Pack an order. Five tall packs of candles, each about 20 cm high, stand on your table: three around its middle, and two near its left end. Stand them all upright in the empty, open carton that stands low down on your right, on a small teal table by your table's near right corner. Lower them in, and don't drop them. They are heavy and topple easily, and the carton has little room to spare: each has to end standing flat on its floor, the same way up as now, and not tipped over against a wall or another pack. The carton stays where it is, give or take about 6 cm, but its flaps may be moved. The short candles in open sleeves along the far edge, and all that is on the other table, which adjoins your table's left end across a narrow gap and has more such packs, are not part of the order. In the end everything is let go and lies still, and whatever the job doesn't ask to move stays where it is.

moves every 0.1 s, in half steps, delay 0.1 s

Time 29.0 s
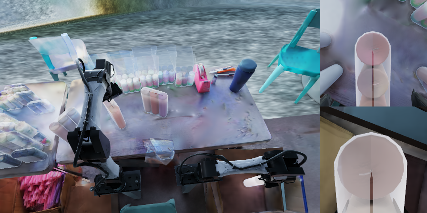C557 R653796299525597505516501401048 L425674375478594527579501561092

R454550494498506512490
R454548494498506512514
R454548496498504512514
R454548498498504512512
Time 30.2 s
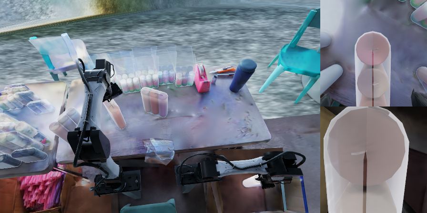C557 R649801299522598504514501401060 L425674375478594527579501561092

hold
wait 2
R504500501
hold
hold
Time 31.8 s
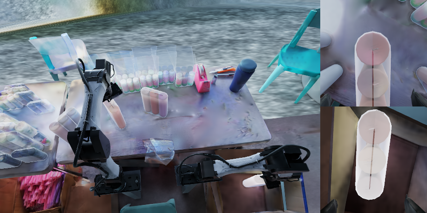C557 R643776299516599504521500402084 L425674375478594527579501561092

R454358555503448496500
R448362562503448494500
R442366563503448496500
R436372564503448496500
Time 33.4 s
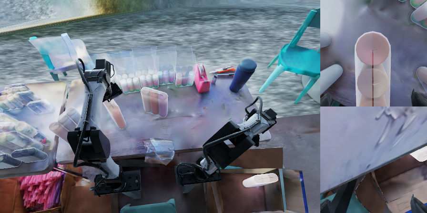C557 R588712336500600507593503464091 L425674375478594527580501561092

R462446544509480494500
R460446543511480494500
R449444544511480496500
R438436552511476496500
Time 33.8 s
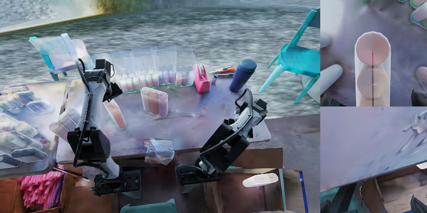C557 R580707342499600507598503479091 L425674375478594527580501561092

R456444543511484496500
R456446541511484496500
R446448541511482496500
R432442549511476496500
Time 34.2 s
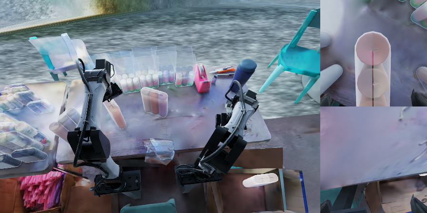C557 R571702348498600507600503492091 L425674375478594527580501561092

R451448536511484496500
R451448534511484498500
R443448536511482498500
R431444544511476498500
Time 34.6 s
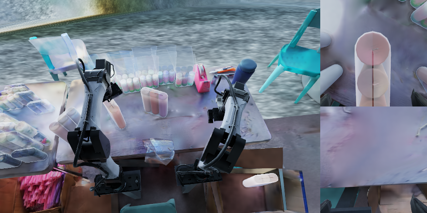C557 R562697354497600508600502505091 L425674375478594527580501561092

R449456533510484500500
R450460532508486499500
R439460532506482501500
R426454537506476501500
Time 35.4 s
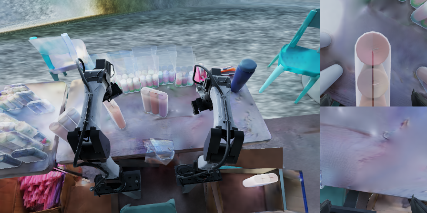C557 R542688365495599510595501530091 L425674375478594527580501561092

R444464527508484503500
R445464525506484503500
R436462527506482503500
R421460532508476503500
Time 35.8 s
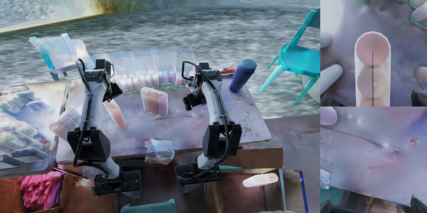C557 R532684370494599510591501542091 L425674375478594527580501561092

R441466522506482503500
R439468522506482503500
R433468524505480505500
R417466530507476505500
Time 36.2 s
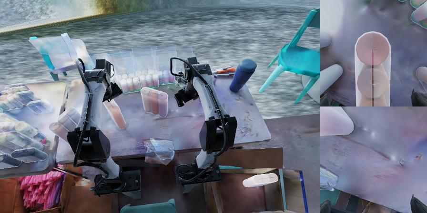C557 R522681375492599511585501553091 L425674375478594527580501561092

R440472520505482505500
R438472519505480505500
R429472522505478507500
R414472527507472507500
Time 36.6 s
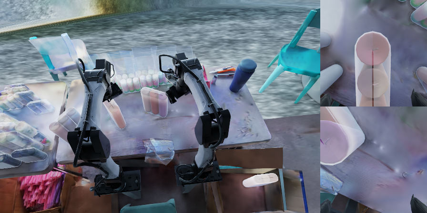C557 R511679380491599511579500562091 L425674375478594527580501561092

R434478516503476507500
R432480514503476507500
R428478517504474509500
R421480520506472509500
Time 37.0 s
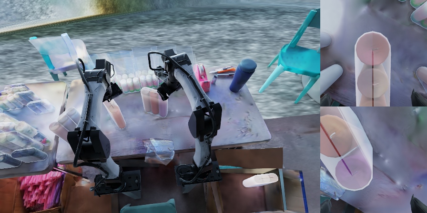C557 R501678385489599511571500570091 L425674375478594527580501561092

R435484513503474509500
R446484508503478509500
R452484506503480509500
R455484504503482509500
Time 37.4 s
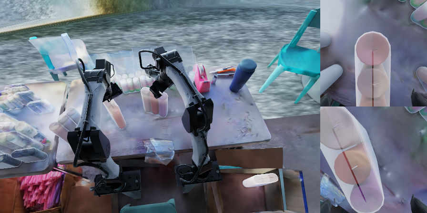C557 R491678389486598511564500577091 L425674375478594527580501561092

R459486501503484507500
R465486500503486507500
R470486497501486506500
R472484497501488506500
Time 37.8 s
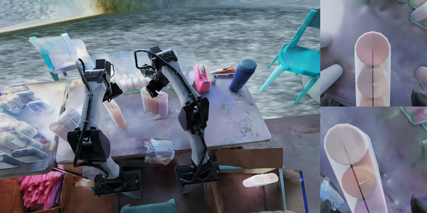C557 R487679390485598511560500580091 L425674375478594527580501561092

R470486497501488506500
R470486497501488506500
R475486493501488506500
R481484492501490506500
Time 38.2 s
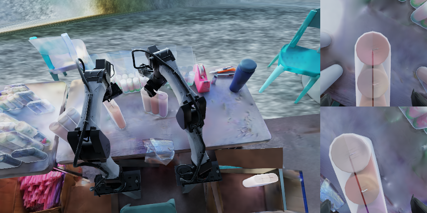C557 R484679391484598511557500582091 L425674375478594527580501561092

R485484491501492506500
R485484491501494506500
R487484492501494506500
R487484492501494506500
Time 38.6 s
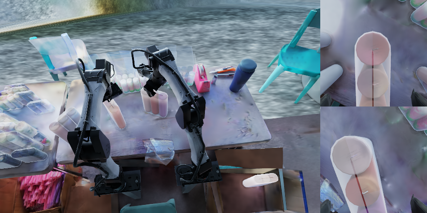C557 R483679391484598511556500583091 L425674375478594527580501561092

R489488492501494506500
R493492495
R497494495
R498494498
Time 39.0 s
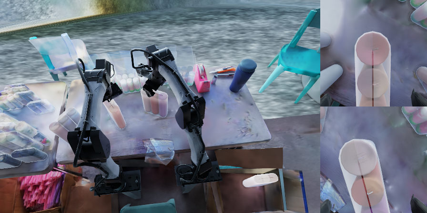C557 R482678391481598510554502584091 L425674375478594527580501561092

R500494498
R500494498
R502494498
R502494498
R502494498
R502494498
R502496498
R502496498
R502496498
hold
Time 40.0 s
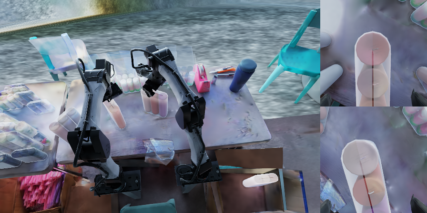C557 R482677390481598510554502584091 L425674375478594527580501561092

hold
R500504500
hold
hold
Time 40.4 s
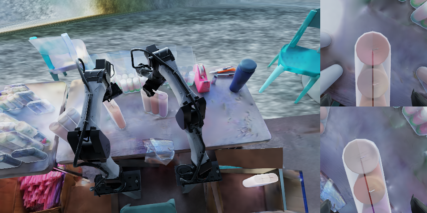C557 R482677390481598510554502584091 L425674375478594527580501561092

hold
R496508497500498500500 L495508503
R493514495500496500500 L493516507
R493526493498488500500 L493532505
R493532493500482500500 L494548499
R497538493500478500500 L495550495
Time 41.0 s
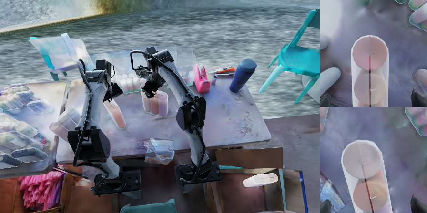C557 R481680390481598510552502586091 L425676376478594528580501561092

R497542491500474500500 L495544493
R499536492500476500500 L495532493
R499530494500478502500 L496526491
R501520496500482502500 L495516493
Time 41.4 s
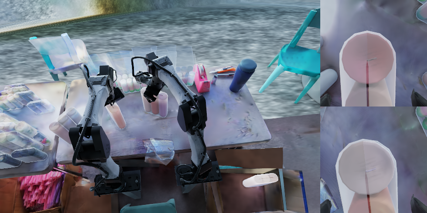C557 R481688389481598507542502591091 L425685376478594526580502560092

R500514498500486502500 L495510493
R500506498500490502460 L495500493502500498460
R502500500500494502460 L495494493502500498460
R502498500500496502460 L497492495504500499460
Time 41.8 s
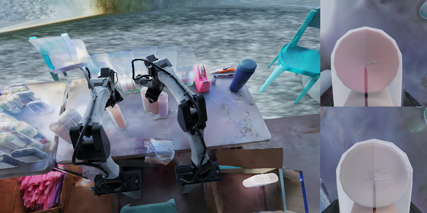C557 R480691389480598506536502593062 L425688376478594525580502560062

R502498500500498502460 L495492495504498499460
R502498498499500504460 L497492495504498499460
R502498498499500504460 L497492495504500499460
R500498498500498502460 L497492495502500498460
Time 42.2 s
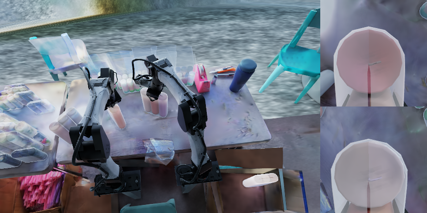C557 R480691389480598506535501594047 L425688376478594525580502560047

R500488498500506502490 L499492496
R500480498500512502490 L498492498
R500460500499524504490 L498492498
R500440502501536504490 L498492498
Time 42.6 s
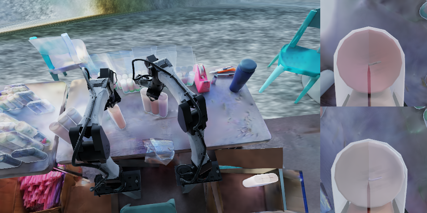C557 R480691388480598506535502594047 L424688376479594526580502560047

R520424500503548505490 L498492498
R537412507513554506490 L498492498
R530420514519544508490 L498492500
R555414502519542506490 L500492500
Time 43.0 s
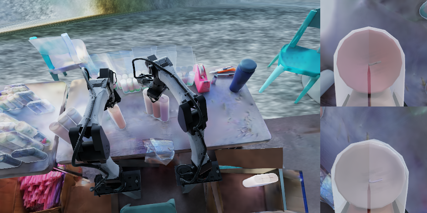C557 R484689385484599501551507586047 L424688376479594526580501560047

R574414487519540506490 L500492500
R587418479519542506490 L500492502
R567428488520534504490 L498494502
R567434490520534504490 L497492504
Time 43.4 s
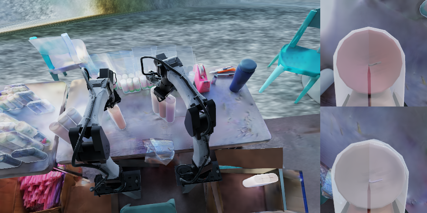C557 R494683382485599505565506576047 L425688375480595525580501560047

R568442486518532503490 L497494504
R582446476516536503490 L497494504
R568446486516530503490 L497494504
R568444486518530503490 L497494504
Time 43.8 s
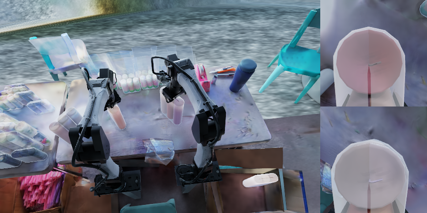C557 R505681378486599508575505566047 L425688375480595525580501560047

R570448482518532503490 L497494504
R582452474516534501490 L497494504
R564452483516528501490 L497494504
R564454481516528501490 L497488504
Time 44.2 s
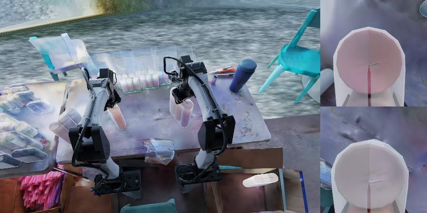C557 R517678374487599511583504556047 L425688375480595525580501560047

R569458478514530501490 L497482504
R580460472512534500490 L497474504
R565460479514528501490 L497474506
R563462477514528499490 L498466512508498503490
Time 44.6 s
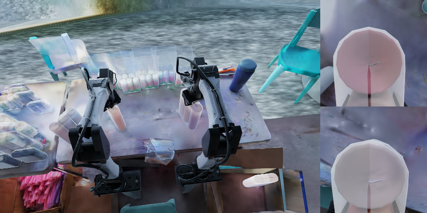C557 R528676369489599513590504544047 L425687374480595523580502560047

R568464474513528498490 L497456518509498504490
R579466470513532498490 L497448518509500504490
R563468477513526498490 L496456520511500504490
R559468476513524496490 L505460519509502504490
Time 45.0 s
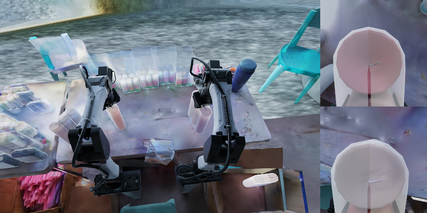C557 R539675364492598515596504529047 L425683373480595523580502560047

R564470471511524498490 L512462514508504503490
R576472463511528498490 L518456513508506503490
R560474472511522496490 L515462517508506503490
R558474474511520494490 L532468516508512503490
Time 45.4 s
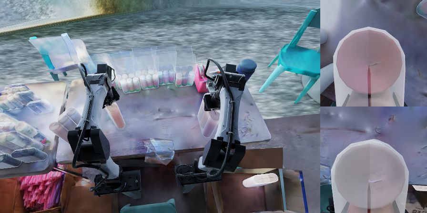C557 R550674358494598517599504514047 L425679373480595524580502559047

R561478468511522496490 L546474516508516503490
R574478461509528496490 L559476513506520503490
R554478471509518494490 L545476512506514501490
R552480473509518494490 L548476513508516501490
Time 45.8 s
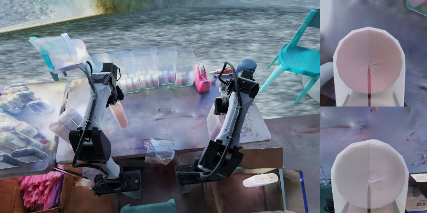C557 R561673352496598518600504500047 L432678373481595525585502553047

R557484468509520494490 L555478512508518501490
R570486460509526494490 L569480511508524501490
R573488456508528491490 L576480508508526499490
R571490456510528492490 L574482505508526499490
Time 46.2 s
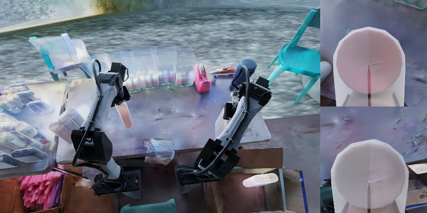C557 R570674345498598518599504486047 L440678373484595527589503545047

R573492456510528492490 L574482505508526499490
R549486474510516492490 L553484508508518499490
R547490474508516491490 L553486508508518499490
R554496469508520491490 L557486508508520499490
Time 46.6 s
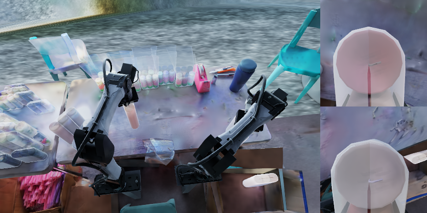C557 R580676337501598518596504471047 L450677373487595529594502535047

R569502458508528491490 L570488507508524501490
R557498466506522491490 L557488508508520499490
R555502465505520493490 L557488510508520499490
R558508462503522494490 L559488511508522499490
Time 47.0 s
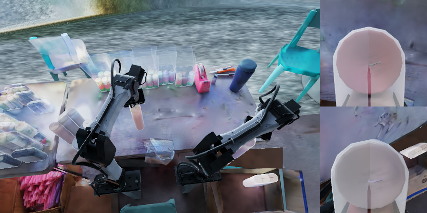C557 R588678330505598519591503459047 L458677371490595530597502526047

R569516454503526494490 L571488511506524499490
R557512466503520494490 L561488513506522499490
R555514463503520494490 L562490515506520499490
R556516459503522494490 L565500512504522501490
